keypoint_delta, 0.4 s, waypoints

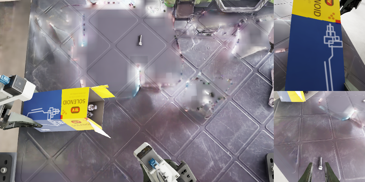R 20 655 10, -49 66 57, 76 1 65, 23. L -222 655 122, 85 47 -24, -13 -25 -96, 56. Camera 710, -1 97 25, 100 1 0

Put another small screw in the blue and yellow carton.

R501546495503498508513496510 L500500500501501505500499496
